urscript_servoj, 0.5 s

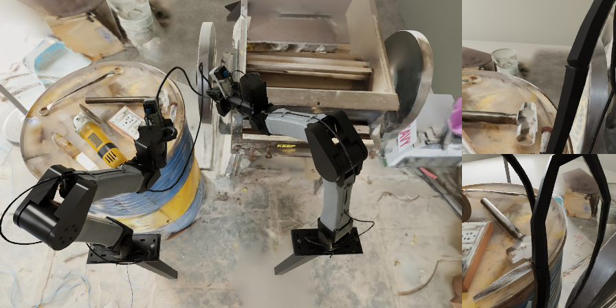R joints 32 113 71 26 -20 -5, 451 42 189, 58 77 -25, 80 -60 0, 5. L joints -30 81 25 48 -34 -5, 374 202 189, 99 7 -11, 8 -100 2, 5. Camera -157 6 880, 48 -3 -88, -4 -100 2
servoj([0.5603, 1.9670, 1.2446, 0.4541, -0.3483, -0.0919]) # right
rq_move(241) # right
servoj([-0.5258, 1.4139, 0.4397, 0.8438, -0.5931, -0.0931]) # left
rq_move(241) # left

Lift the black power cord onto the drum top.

servoj([0.5478, 2.0031, 1.2004, 0.4803, -0.3495, -0.1023]) # right
rq_move(255) # right
servoj([-0.4990, 1.4148, 0.4466, 0.7809, -0.5686, -0.1614]) # left
rq_move(255) # left
